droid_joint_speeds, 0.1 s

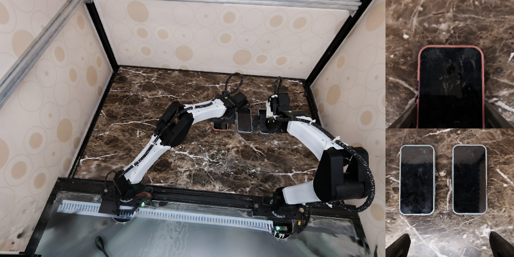R joints 11 81 52 -33 6 9, 333 -257 102, 48 0 -88, 1 -100 1, 94. L joints -48 144 121 -48 -23 -44, 418 -67 18, 49 4 -87, 0 -100 -4, 73. Camera -194 33 858, 53 4 -84, 9 -100 2

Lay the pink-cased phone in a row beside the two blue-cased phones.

[0.00, 0.00, 0.00, 0.00, 0.00, 0.00, 0.00, -0.01, -0.02, -0.04, 0.02, -0.01, 0.01, 0.00]
